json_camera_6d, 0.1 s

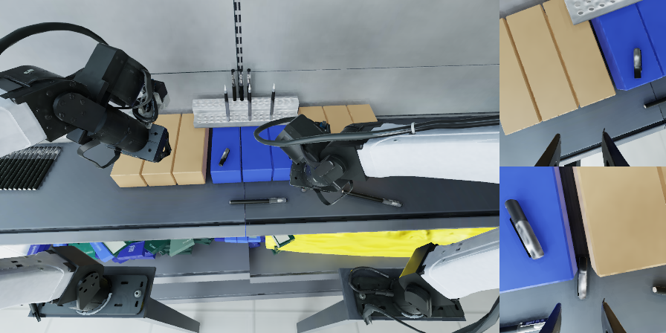R 142 26 602, 7 12 99, 99 15 -8, 36. L -195 -38 523, 14 16 98, 95 25 -18, 36. Camera 557, 0 -59 -80
{"right": {"position": [0.142, 0.026, 0.602], "rotation": [0.155, -0.982, 0.108, 0.986, 0.147, -0.085], "gripper": 0.036}, "left": {"position": [-0.195, -0.038, 0.523], "rotation": [0.273, -0.955, 0.118, 0.952, 0.250, -0.178], "gripper": 0.036}}

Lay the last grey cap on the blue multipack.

{"right": {"position": [0.144, 0.037, 0.611], "rotation": [0.143, -0.983, 0.112, 0.986, 0.131, -0.105], "gripper": 0.036}, "left": {"position": [-0.195, -0.040, 0.521], "rotation": [0.274, -0.956, 0.108, 0.950, 0.252, -0.184], "gripper": 0.036}}
